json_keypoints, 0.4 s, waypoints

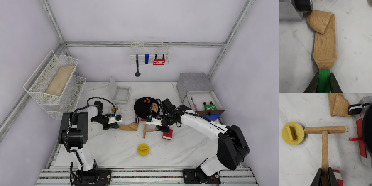R 243 -68 108, 4 39 -92, 99 -13 -1, 11. L 300 203 29, 0 -64 -77, -100 1 -1, 17. Camera -126 54 890, 65 -1 -76, 0 -100 1
{"right": {"points": [238.0, -115.5, 217.9, 227.0, -66.2, 107.9, 258.2, -70.2, 107.5]}, "left": {"points": [299.4, 280.3, 121.5, 281.2, 203.5, 29.2, 318.5, 203.3, 29.5]}}

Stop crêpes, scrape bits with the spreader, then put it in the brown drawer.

{"right": {"points": [236.1, -116.9, 224.1, 231.7, -62.5, 116.7, 251.6, -64.7, 116.6]}, "left": {"points": [298.7, 280.4, 121.4, 289.6, 203.9, 28.9, 309.6, 203.9, 29.1]}}
